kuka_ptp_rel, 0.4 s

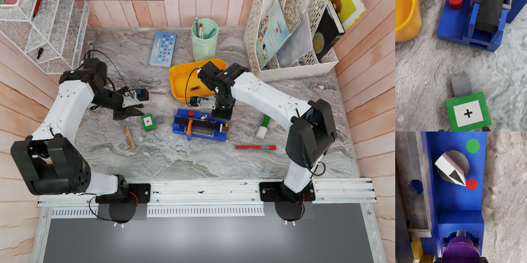R joints 41 111 91 -69 1 -39, 281 -63 82, 0 0 -100, 98 -18 0, 27. L joints 4 90 68 -67 35 90, 280 226 127, 4 -57 -82, -100 -7 0, 27. Camera -18 20 808, 30 1 -95, -1 -100 -1

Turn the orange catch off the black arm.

R: PTP_REL {A1 -0.11, A2 -0.05, A3 -1.10, A4 0.99, A5 0.00, A6 -0.10}
R: GRIP(16.8)
L: PTP_REL {A1 0.00, A2 0.00, A3 -0.08, A4 0.00, A5 0.00, A6 0.00}
L: GRIP(26.8)
